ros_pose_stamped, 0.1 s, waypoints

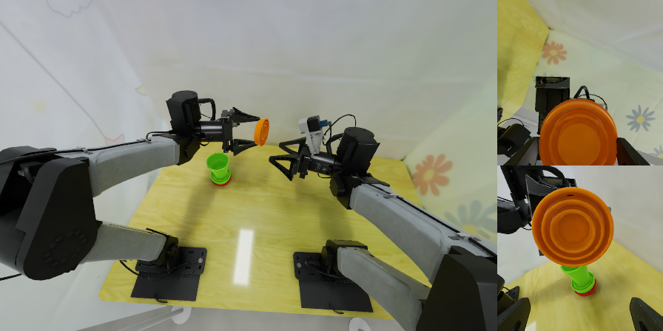R 262 -77 201, 37 92 -11, 85 -39 -35, 91. L 299 -9 245, 10 -99 -8, 38 -3 92, 69. Camera -45 -15 575, 57 5 -82, 5 -100 -3
right_pose: {position: {x: 0.2622, y: -0.0770, z: 0.2010}, orientation: {x: -0.683, y: -0.297, z: -0.477, w: 0.467}}
right_gripper: {position: 0.0913}
left_pose: {position: {x: 0.2986, y: -0.0088, z: 0.2448}, orientation: {x: 0.712, y: 0.179, z: -0.096, w: 0.672}}
left_gripper: {position: 0.0691}

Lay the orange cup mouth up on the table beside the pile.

right_pose: {position: {x: 0.2618, y: -0.0776, z: 0.2009}, orientation: {x: -0.685, y: -0.300, z: -0.477, w: 0.462}}
right_gripper: {position: 0.0922}
left_pose: {position: {x: 0.2965, y: -0.0195, z: 0.2321}, orientation: {x: 0.699, y: 0.211, z: -0.121, w: 0.672}}
left_gripper: {position: 0.0634}
